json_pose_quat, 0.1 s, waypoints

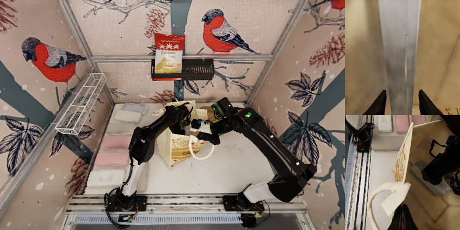R 218 -59 300, 4 64 -77, 100 -3 2, 4. L 350 36 89, -4 -6 -100, -75 -66 7, 44. Camera -124 58 887, 64 1 -77, 0 -100 -1
{"right": {"position": [0.218, -0.059, 0.300], "rotation": [0.228, -0.671, -0.659, -0.251], "gripper": 0.004}, "left": {"position": [0.350, 0.036, 0.089], "rotation": [0.036, 0.911, -0.411, -0.004], "gripper": 0.044}}

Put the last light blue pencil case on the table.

{"right": {"position": [0.219, -0.060, 0.300], "rotation": [0.231, -0.673, -0.656, -0.252], "gripper": 0.000}, "left": {"position": [0.347, 0.041, 0.077], "rotation": [0.027, 0.910, -0.412, -0.021]}}
